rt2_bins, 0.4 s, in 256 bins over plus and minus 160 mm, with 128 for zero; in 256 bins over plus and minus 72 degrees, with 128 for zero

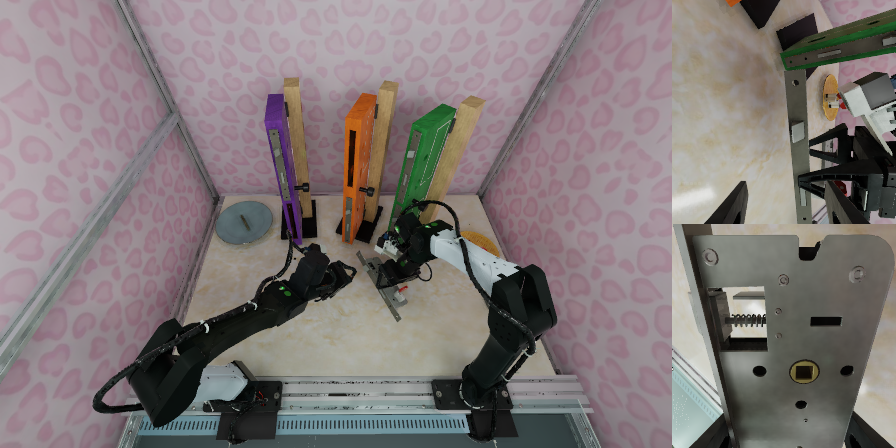R 277 -98 114, -12 44 -89, 44 -78 -45, 68. L 278 23 163, 53 -65 -54, 11 -58 81, 48. Camera -111 59 883, 63 0 -78, -1 -100 0

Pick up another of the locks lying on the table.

0 127 128 126 127 129 128 181 128 128 129 128 128 128 121
